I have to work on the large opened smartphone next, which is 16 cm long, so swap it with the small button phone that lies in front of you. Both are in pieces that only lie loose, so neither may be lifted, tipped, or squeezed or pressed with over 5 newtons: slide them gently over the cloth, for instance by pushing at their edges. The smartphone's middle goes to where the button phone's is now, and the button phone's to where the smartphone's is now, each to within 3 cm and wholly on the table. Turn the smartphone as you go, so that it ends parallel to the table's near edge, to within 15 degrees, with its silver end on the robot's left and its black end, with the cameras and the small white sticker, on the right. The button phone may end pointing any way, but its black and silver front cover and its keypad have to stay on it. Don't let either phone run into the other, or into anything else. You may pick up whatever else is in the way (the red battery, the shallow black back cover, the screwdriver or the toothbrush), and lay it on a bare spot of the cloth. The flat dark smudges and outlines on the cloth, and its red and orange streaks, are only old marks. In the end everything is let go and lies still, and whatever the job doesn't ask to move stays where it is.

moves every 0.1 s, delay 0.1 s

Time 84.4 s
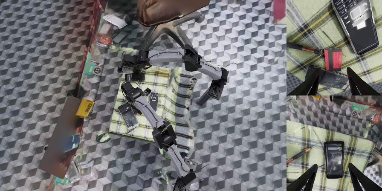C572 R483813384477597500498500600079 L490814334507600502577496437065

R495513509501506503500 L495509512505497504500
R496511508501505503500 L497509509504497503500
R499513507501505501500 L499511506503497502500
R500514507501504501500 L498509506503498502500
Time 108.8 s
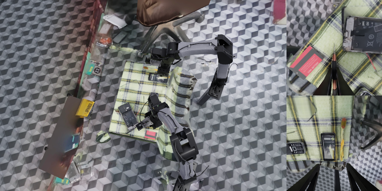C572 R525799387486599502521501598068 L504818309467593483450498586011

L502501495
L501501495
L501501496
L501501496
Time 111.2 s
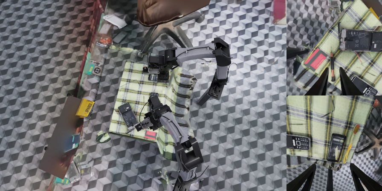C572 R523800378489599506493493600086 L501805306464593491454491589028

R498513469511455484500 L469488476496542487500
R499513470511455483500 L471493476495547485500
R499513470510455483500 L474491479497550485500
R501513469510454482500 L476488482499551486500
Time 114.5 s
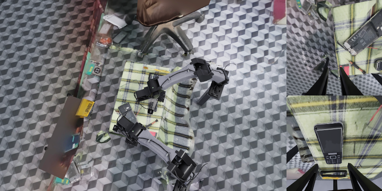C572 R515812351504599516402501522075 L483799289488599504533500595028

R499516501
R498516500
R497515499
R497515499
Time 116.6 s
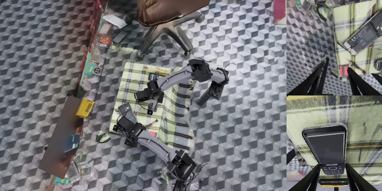C572 R515819351504599515403500526064 L483799289488599504533500595072

R497500498494523502500 L500500500500500500515
R494500498493526503500
R488500500492527504500
R484499502491528505500
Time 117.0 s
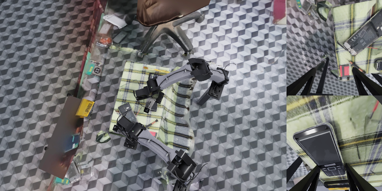C572 R515819351505599509410501544063 L483799289488599504533500595091

R480499503491528507500 L501501501
R476498504491528509500 L502500503501501500500
R472498508492529510500 L502501512501507500500
R469498513492530511500 L502501521501514500500
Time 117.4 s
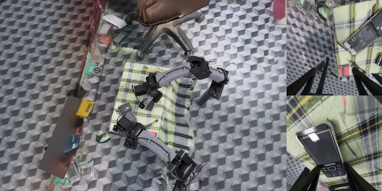C572 R513819352505600501421503562063 L483799289488599504533500595091

R470497515492529510500 L499502529501520501500
R473497512492528509500 L497502532501525501500
R473496513493528509500 L496502531501526502500
R473497516494528509500 L495502531502527502500
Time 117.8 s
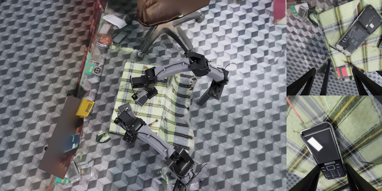C572 R504819358494600494444501583063 L482800297488599506548501588091

R473497520496528509500 L495502531502528502500
R474497524498529510500 L494502533502529503500
R476498526500529509500 L495505531501529502500
R477498529502530509500 L496508530501529502500
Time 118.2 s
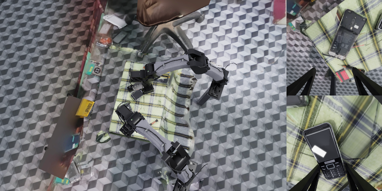C572 R499819364487599493464501593063 L481800304488599509566501575091

R479497529502530509500 L498518524499528500500
R481498530503531508500 L500526518497527498500
R485499529503530507500 L502529511496522497500
R487498526504527506500 L503527506496518496500
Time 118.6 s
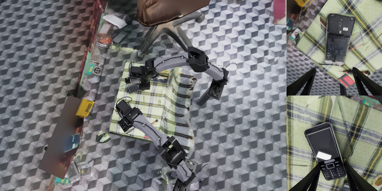C572 R494819371480598497493502600063 L480807311492599509584502554091

R489498523504523506500 L503521504497514497500
R491498518504517505500 L501513505499510498500
R493499518504517504500 L499506503501506499500
R494498519504518504500 L496502501501503499500
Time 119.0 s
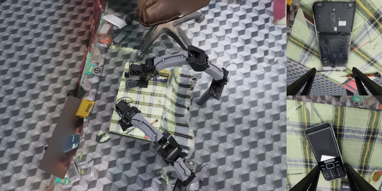C572 R493819375477597501510501600063 L480813311496600505590502544091

R494498520504518504500 L495501499
R494498519504517504500 L495501499502501499500
R495498513504511503500 L496502498
R496498507504505502500 L497503498
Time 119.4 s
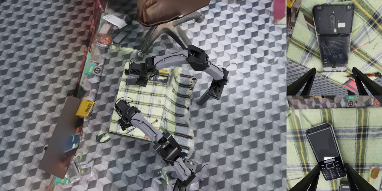C572 R492819378477597504523501597063 L480813312495600505591502542091

R496499502505500502500 L498503499
R496499502505500502500 L499503500
R496498504505501502500 L499503500
R496499505505501502500 L499503500
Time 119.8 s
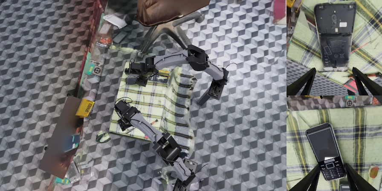C572 R492819379477597505525501597063 L479813311495600505591502542091

R496498505505501502500 L499503500
R496498505505501502500 L499502500
R496498505505501502500
R496499504504501502500
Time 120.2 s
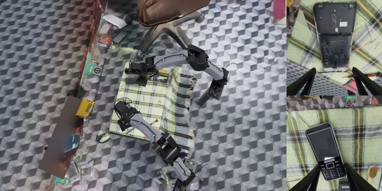C572 R492819379477597505525501597063 L479813311497600506591500542091

R496499502
R497499500
R498499499
R499499498
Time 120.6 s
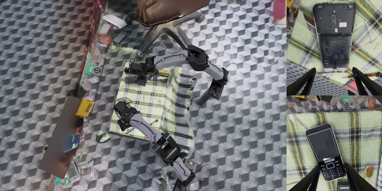C572 R491819380475597509526497597063 L479813311497600506591500542091

hold
hold
hold
R500500499499500500524 L500502499
R500500499499500500524 L501503499
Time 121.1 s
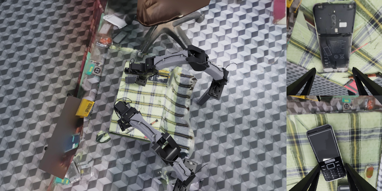C572 R491819380475596510526497597068 L479813311497600506591500542091

R500493499499500500513 L501504499499500500500
R500486499 L502506498
R500474499 L503507497498500499500
R500462499 L503507497
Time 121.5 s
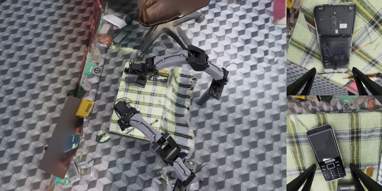C572 R491819380475596510526497597086 L479814312496600507591500542091

R499450500 L503508496497500498500
R502444502 L503508496497500498500
R511448514499500500500 L503507496497500498500
R519453526498499499500 L502505497
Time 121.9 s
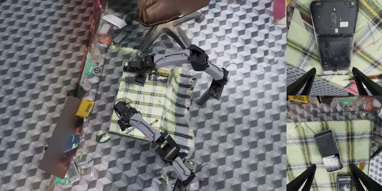C572 R490811380476597510526497597086 L479816311498600505591500542091

R519458527 L501502498
R519462535 L501502499
R522468536497498501500 L501503498
R523474531497497500500 L502504498
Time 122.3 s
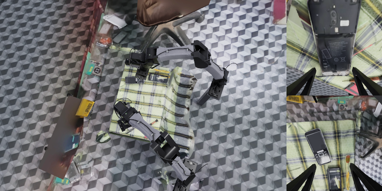C572 R494805390478597511527496596086 L479816311498600505591499542091

R525477533496497499500 L502505497
R525478533496496499500 L503506496498500499500
R524477530496496500500 L503506496498500498500
R523476527497496500500 L504507496497500498500
